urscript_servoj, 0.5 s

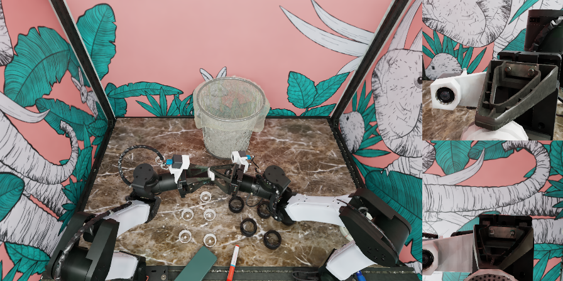R joints 45 90 37 59 -30 94, 254 60 254, 27 96 9, -1 10 -100, 43. L joints -19 76 25 63 65 -9, 250 82 254, 17 -98 8, -99 -17 0, 33. Camera -141 64 890, 64 0 -77, 1 -100 0
servoj([0.7910, 1.5751, 0.6495, 1.0264, -0.5179, 1.6455]) # right
rq_move(134) # right
servoj([-0.3260, 1.3345, 0.4277, 1.0963, 1.1351, -0.1627]) # left
rq_move(161) # left

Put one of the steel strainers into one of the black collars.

servoj([0.7853, 1.5637, 0.6471, 1.0189, -0.5235, 1.6417]) # right
rq_move(255) # right
servoj([-0.3184, 1.3354, 0.4218, 1.1068, 1.1422, -0.1661]) # left
rq_move(87) # left
